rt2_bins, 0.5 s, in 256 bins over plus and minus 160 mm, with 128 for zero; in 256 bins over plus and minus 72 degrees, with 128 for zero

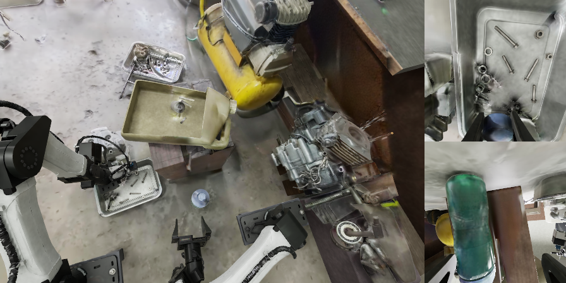R 54 -30 118, 91 -10 -40, 17 98 12, 94. L 281 216 103, 5 -15 -99, -98 -19 -2, 29. Camera 88 -22 928, 30 -20 -93, -25 -96 13

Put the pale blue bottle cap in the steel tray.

0 128 129 128 128 128 128 0 128 128 127 128 128 128 255
